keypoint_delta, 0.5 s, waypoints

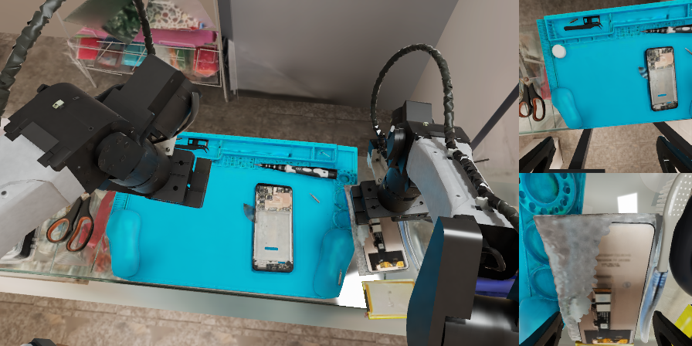R 216 709 291, 1 100 1, 100 -1 10, 81. L -129 539 275, 6 95 31, 98 0 -19, 93. Camera 753, 0 88 47, 100 0 0

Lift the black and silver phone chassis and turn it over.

R476432490486500495509501496 L636599501481505504487503467
